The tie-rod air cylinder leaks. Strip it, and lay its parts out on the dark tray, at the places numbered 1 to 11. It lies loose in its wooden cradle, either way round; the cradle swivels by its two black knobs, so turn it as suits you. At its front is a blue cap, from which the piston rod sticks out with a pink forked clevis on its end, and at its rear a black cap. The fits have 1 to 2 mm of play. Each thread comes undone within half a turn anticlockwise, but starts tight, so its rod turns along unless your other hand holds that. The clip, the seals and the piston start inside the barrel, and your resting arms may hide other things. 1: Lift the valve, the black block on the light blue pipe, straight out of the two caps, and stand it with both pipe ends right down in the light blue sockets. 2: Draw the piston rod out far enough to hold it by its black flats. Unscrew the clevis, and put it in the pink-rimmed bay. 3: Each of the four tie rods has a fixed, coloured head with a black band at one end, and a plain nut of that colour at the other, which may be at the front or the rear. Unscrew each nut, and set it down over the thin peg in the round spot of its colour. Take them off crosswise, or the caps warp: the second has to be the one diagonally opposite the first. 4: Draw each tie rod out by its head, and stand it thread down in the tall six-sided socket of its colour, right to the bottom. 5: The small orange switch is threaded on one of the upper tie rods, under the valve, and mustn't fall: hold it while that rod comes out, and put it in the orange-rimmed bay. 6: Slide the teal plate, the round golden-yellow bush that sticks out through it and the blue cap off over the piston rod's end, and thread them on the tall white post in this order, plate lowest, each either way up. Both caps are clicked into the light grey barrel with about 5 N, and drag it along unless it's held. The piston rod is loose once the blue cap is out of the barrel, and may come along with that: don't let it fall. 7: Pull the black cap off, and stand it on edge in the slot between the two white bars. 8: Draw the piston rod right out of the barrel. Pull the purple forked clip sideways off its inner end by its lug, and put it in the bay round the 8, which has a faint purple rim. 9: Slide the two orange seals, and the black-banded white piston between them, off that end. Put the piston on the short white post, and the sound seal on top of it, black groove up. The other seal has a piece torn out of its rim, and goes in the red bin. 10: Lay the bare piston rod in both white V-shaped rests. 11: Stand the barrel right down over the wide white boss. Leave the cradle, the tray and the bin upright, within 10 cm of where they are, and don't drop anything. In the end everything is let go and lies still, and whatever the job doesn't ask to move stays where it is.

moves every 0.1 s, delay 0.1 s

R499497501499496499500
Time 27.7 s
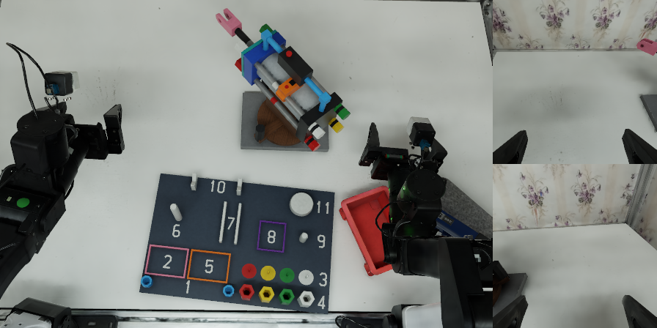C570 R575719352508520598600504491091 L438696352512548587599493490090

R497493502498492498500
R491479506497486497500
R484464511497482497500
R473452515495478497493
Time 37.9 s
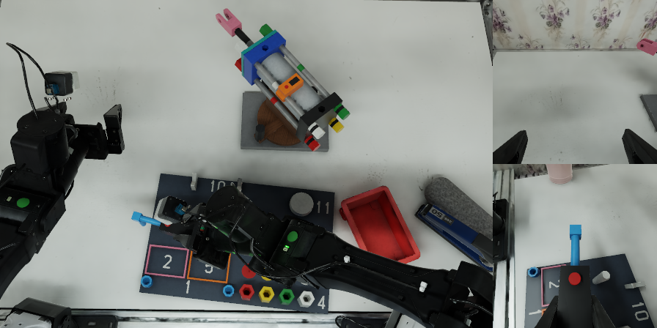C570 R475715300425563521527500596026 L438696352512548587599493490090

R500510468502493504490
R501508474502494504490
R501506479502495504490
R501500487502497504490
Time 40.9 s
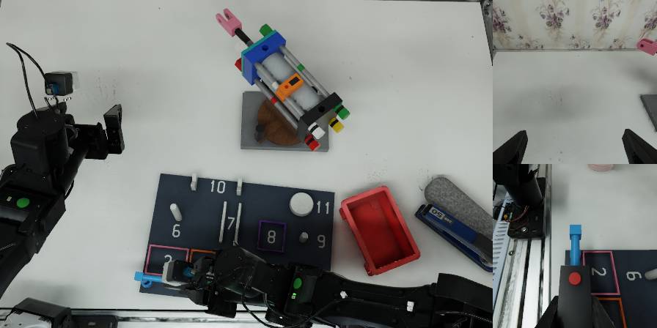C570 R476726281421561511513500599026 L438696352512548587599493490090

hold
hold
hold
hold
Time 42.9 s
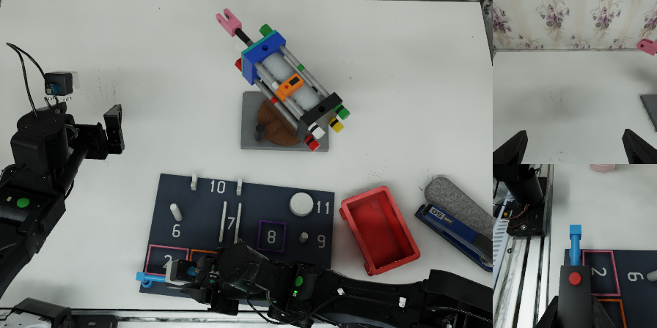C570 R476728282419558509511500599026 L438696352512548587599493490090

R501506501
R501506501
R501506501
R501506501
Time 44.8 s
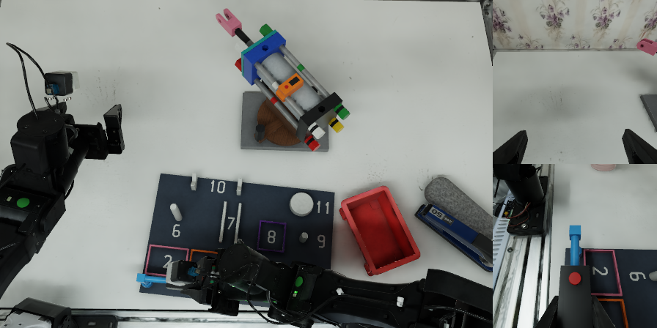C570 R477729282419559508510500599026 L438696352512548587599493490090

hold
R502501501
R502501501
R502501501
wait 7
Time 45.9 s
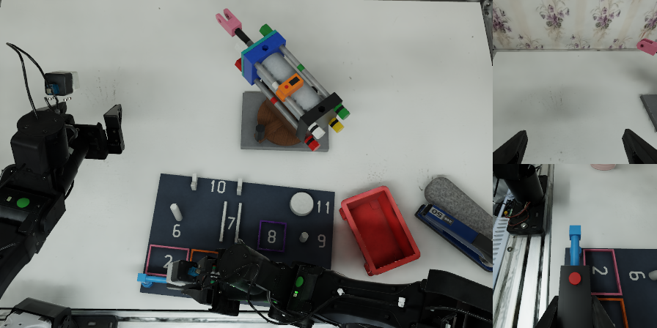C570 R477728282420559509511500599026 L438696352512548587599493490090

R500504499
R499507498
R499508498
R499511499
R499514500500501501490
R499514500
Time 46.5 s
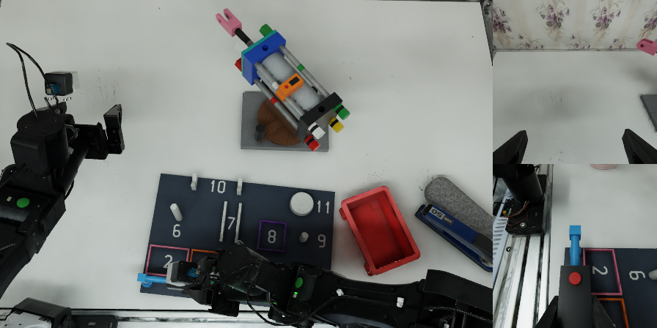C570 R477729282420559509511499599026 L438696352512548587599493490090

R499510499
R498505499
R498503499
R498503499
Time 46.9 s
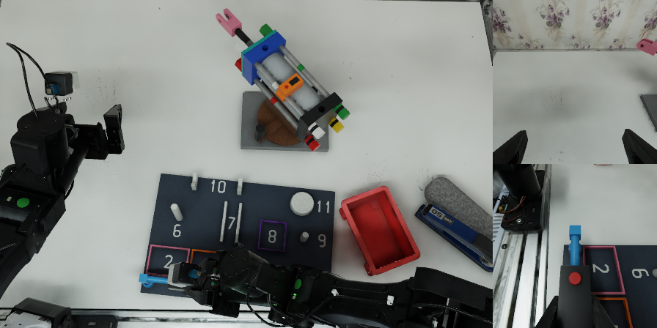C570 R477732282420559510512499599026 L438696352512548587599493490090

R498503500
R498503500
R498502499
R499502499
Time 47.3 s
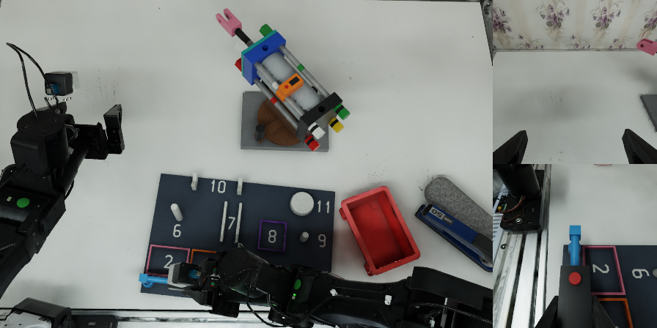C570 R477732282420559510512499599026 L438696352512548587599493490090

R499502499
R499502499
R499502499499500500520 L513504506500505500500
R499502499499500500520 L527508512501510500500
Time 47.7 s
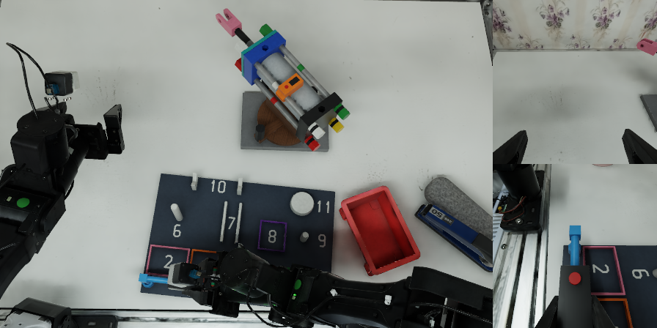C570 R477732282420559510512499599026 L438696353512548587599493490090

R499502499499500500518 L527508513501510500500
R501493498 L534506514503513500494
R506490498 L537502515506514500494
R510487498 L544504517507516500500
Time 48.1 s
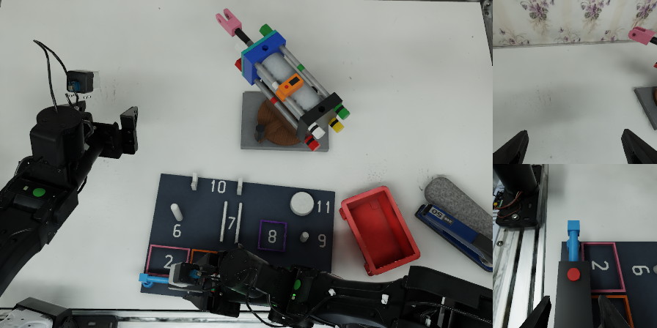C570 R478733282421560511513498599044 L446701355519550584598493482087

R509486498 L535501513506513500500
R508483499499498503500 L536501511506514500478
R508482498500498503500 L538500509507515499478
R510482496499498503500 L546505509507517499488
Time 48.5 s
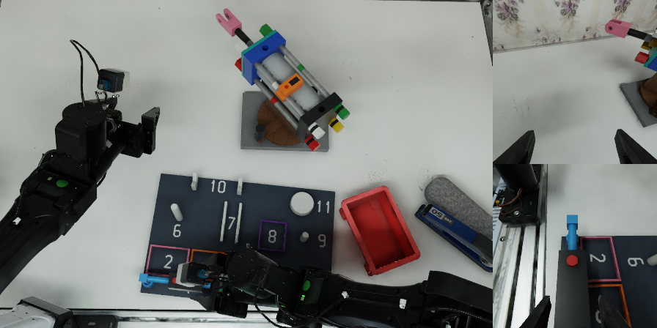C570 R481732282421561512514499599044 L457706358530549582595494469070

R507483495499497503500 L537503507506514499500
R507482502500499502500 L537502504507514499481
R509482507500501501500 L538502502508515499481
R511480511500503501500 L545507500508518499490
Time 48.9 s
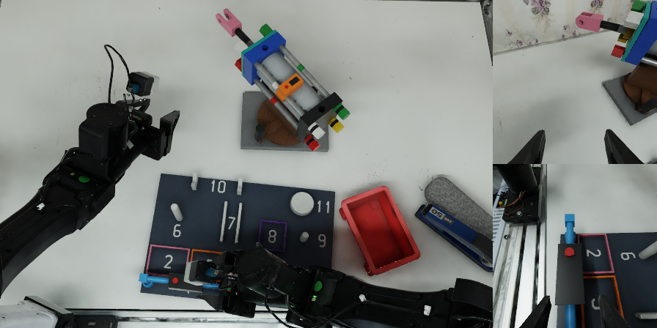C570 R485729282421560513516499599044 L468710359541548578590495456050

R507481508 L535507499506514499500
R510479512500504502500 L534509495506514499500
R514476517501506501500 L536509493506515499500
R518470523501509502500 L542516489506517499500
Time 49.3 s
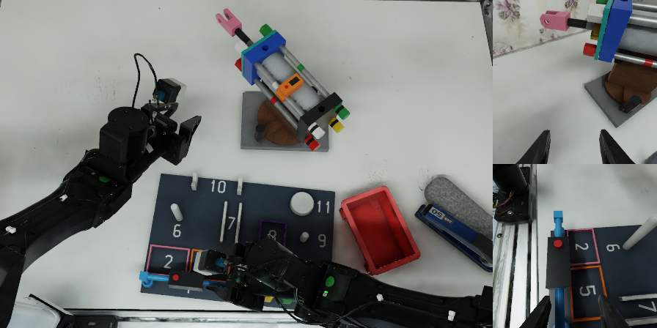C570 R489726286423562518522499598044 L479714358552544573583496444045

R513472518501507502500 L533516489504514500500
R515472518501507502500 L532516489504514499500
R518471519501508501500 L533515490505514499500
R524468524502511501500 L539519489505515499500
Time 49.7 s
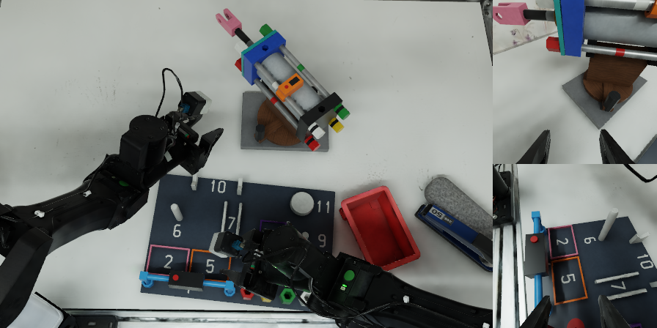C570 R496722292426563526532499595044 L489720355561543566574497433045

R516470518502507502500 L532515490504512499500
R519472517502508501500 L528509494505510498500
R523474518501509500500 L527503499506509497500
R529470521502511501500 L529505500506509497500
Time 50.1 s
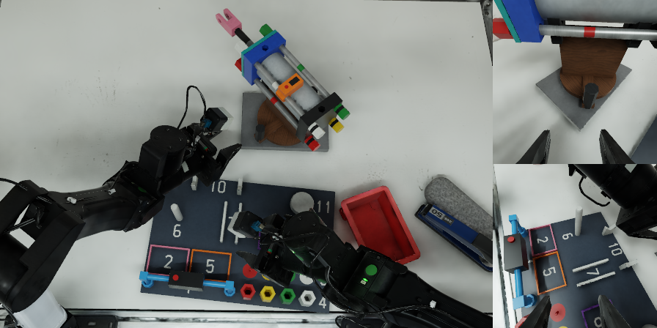C570 R503717298430563534542498591044 L497727351567544560567498426045

R530465523502511502500 L523502500505508498500
R531466521502511501500 L515497500504505498500
R531468519501510501500 L508492501504503498500
R531468517501509501500 L506492502504502498500
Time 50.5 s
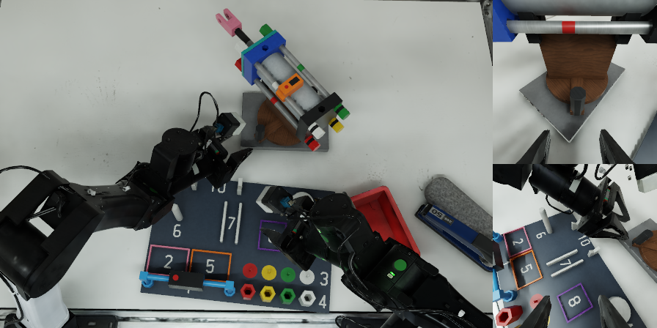C570 R515711307438564546558497581044 L503730350571542556563499422045

R531468516501509501500 L506494501503502498500
R530466515501508501500 L506495501503502498500
R528465515501508502500 L505497500502502499500
R528464515501508502500 L504499500
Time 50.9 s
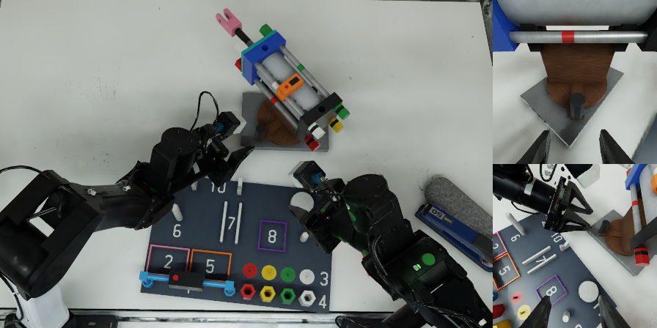C570 R527704314448565555571496571044 L504728351572540557562500422045

R527465515502507502500
R526464516502507502500
R525465517501507502500
R523464517501507502500
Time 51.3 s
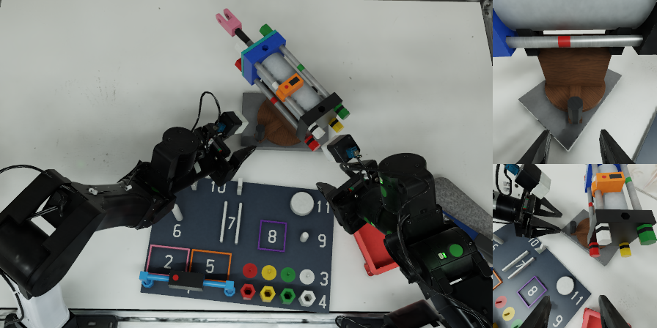C570 R539697321458566562581496559044 L504728351573539556561500421045

R523463515501507503500
R521465511502506504500
R518468507502505504500
R513472504502503503500
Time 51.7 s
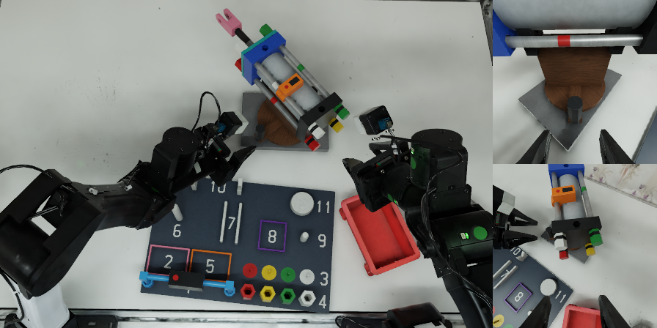C570 R549690327466566567588497547044 L504728351573539556561500421045

R506477501502500503500
R505478498503499503500
R504479495503498503500
R504478495503498503500
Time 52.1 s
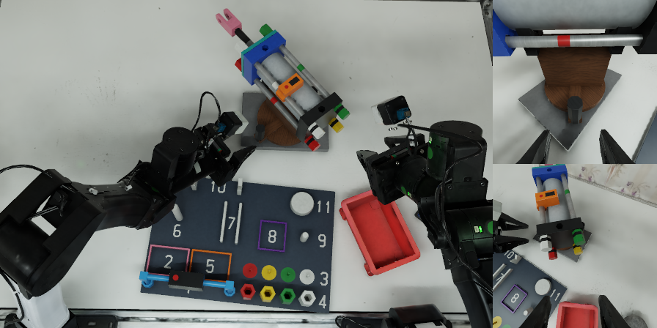C570 R554687329470567567591498542044 L504728351573539556561500421045

R503476495504498503500
R502477495504498503500
R502478495504498503500
R502478495505498503500
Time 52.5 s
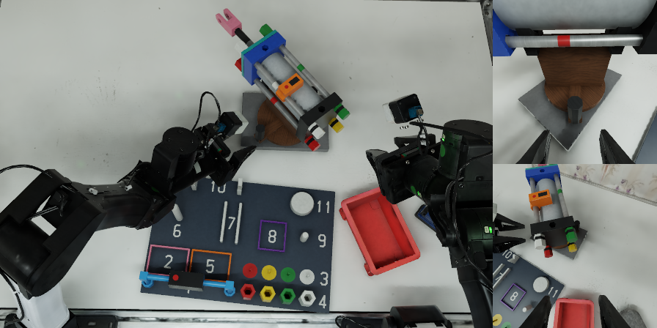C570 R557685328472568568592499540044 L504728351573539556561500421045

R501478496505497503500
R498479496505496503500
R495480496506496502500
R494481497505496502500
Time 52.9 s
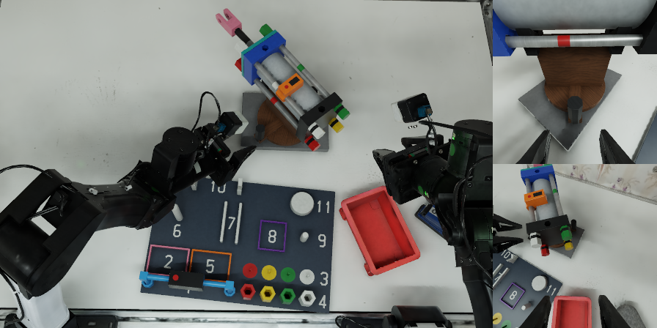C570 R559684328472568568593500538044 L504728351573539556561500421045

R494482497505496502500
R495482497505496502500
R495484498505497502500
R496490498504497502500
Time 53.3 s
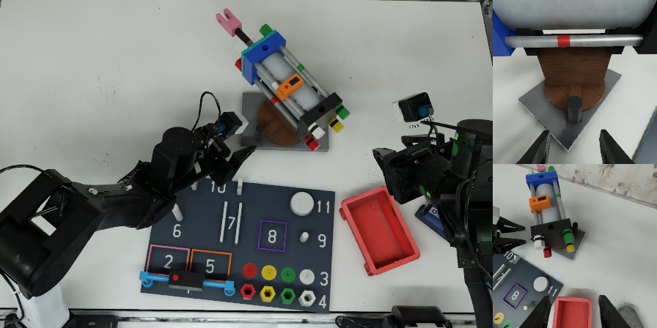C570 R558682327471566569592499540044 L504728351573539556561500421045

R498495499
hold
hold
hold
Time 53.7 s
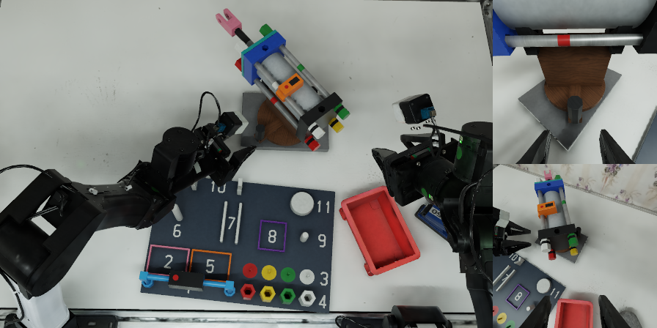C570 R557680327468564570591500542044 L504728351573539556561500421045

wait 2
L500504501
L500509502
L501512502
L503511503
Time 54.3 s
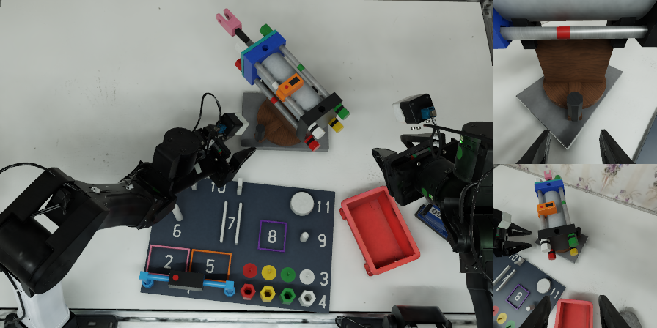C570 R557680327468564570591500542044 L504731351572541555561500421045

L506504506503499498500
L510499509504499497500
L511496511504499497500
L511496512504499497500
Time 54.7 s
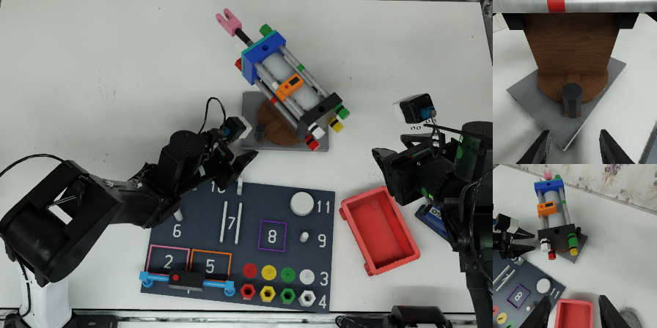C570 R557680327468564570591500542044 L506736351572542555560500420045

L510497512503499497500
L509499511502499498500
L506499508
L505496507
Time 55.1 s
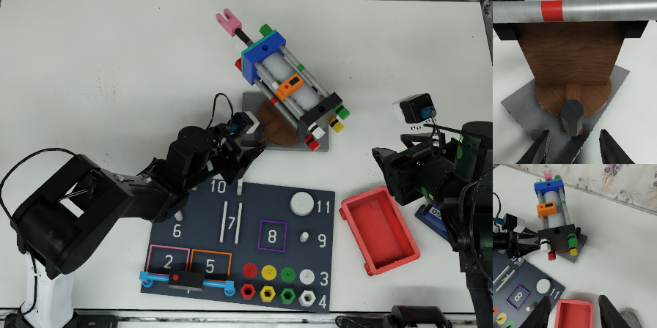C570 R557680327468564570591500542044 L510736354573540555560500420045

L505494507
L507492508
L507491508
L503496505
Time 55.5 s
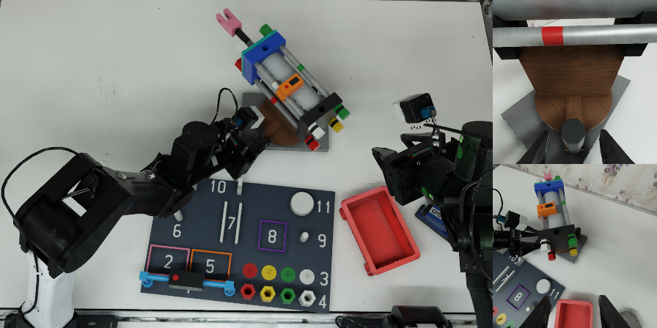C570 R557679327468564570591500542044 L512733356574538556560501420045

L500501502
L498502501
L498502501
L498501501
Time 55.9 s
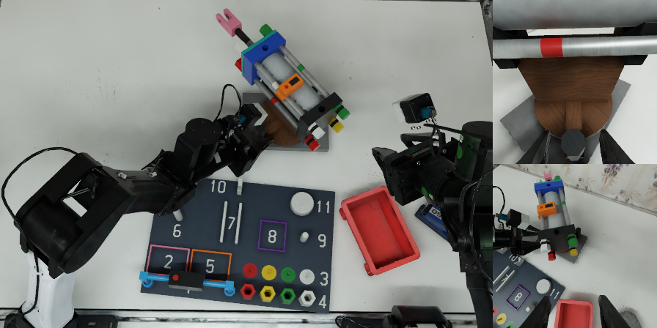C570 R557679327468564570591500542044 L513733357574538556560501420045

L498500501
L498500501500498499460
L499500501500499499460
L499500500500499499476
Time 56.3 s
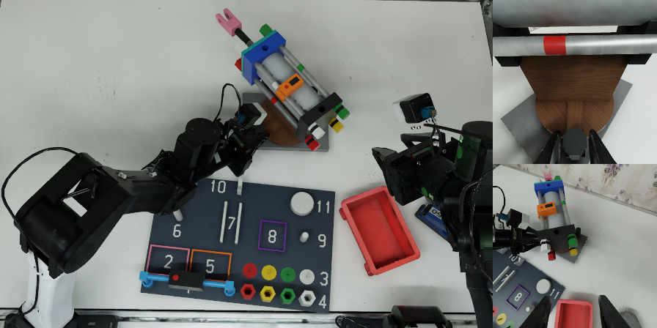C570 R557679327468564570591500542044 L513733357573539556561500421021

L500500500500500499484
L500500500500500499483
L500500500500500499483
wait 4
L501500498500495499490
L503500496500489499490
L505500494500484499490
L506499493500481499490
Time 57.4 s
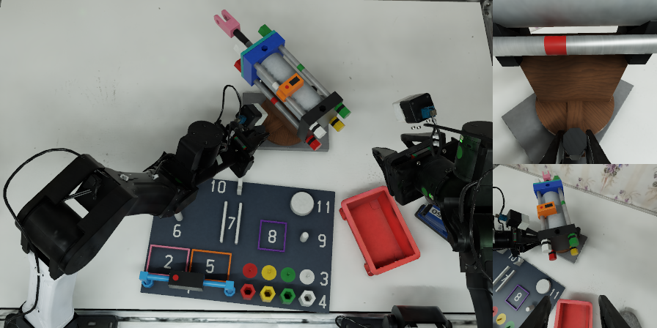C570 R557679327468564570591500542044 L513733357571538560564500424018

L506500494499480499490
L506500493499480499490
L506500494499480499490
L506500494499479499490
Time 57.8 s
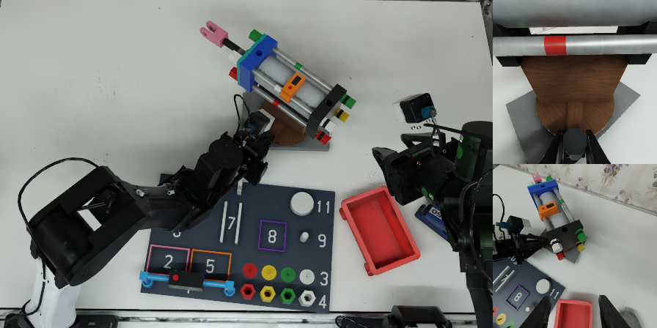C570 R557679327468564570591500542044 L516733355558538572578500438018

L507500494499479499490
L507500495499479499490
L507500495499479499490
L507500495499479499490
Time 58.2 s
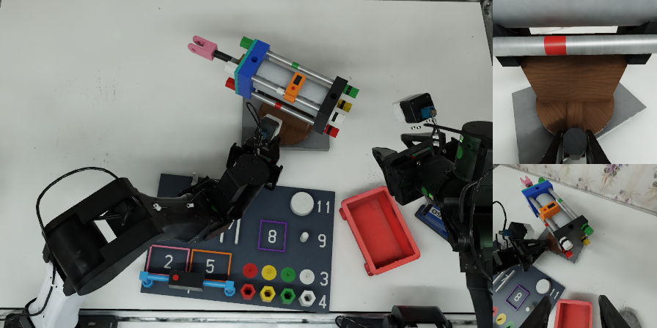C570 R557679327468564570591500542044 L518733353542538582589500454018

L507500496499479499490
L508500496499479500490
L508500497499479500490
L507500497500480500490
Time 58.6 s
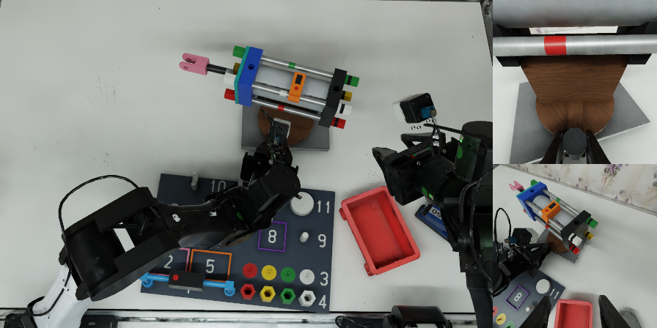C570 R557679327468564570591500542044 L521733352524538589597500474018

L507500498500480500490
L507500498500481500490
L505500498499486500490
L505501498499487500490
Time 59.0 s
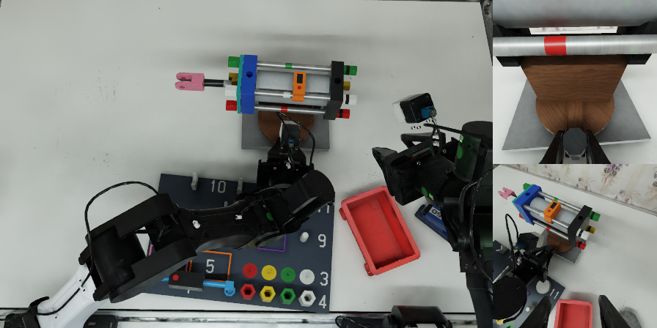C570 R557679327468564570591500542044 L524733352506538592600500493018

L505501499499486500490
L504501499500488500490
L504501499500487500490
L505501499499486500490
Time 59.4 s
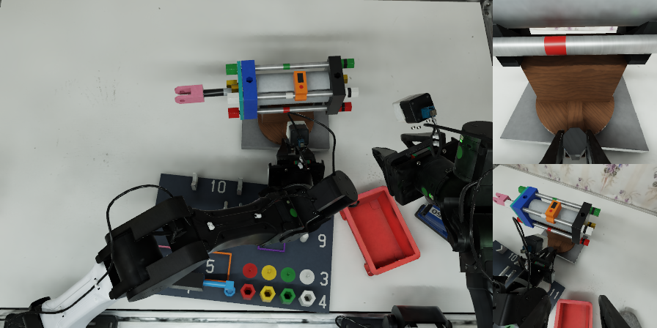C570 R557679327468564570591500542044 L526733351494538592600500506018

L504501499499489500490
L501501498499494500490
L498501497
L498501497
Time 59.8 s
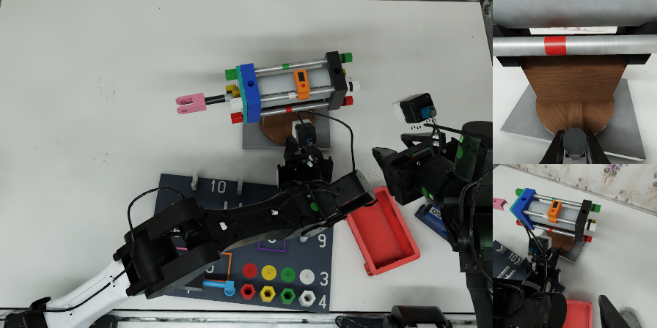C570 R557679327468564570591500542044 L527733352485537592599500516018

L498501497
L498501497
L498501497
L498501497
L498501498
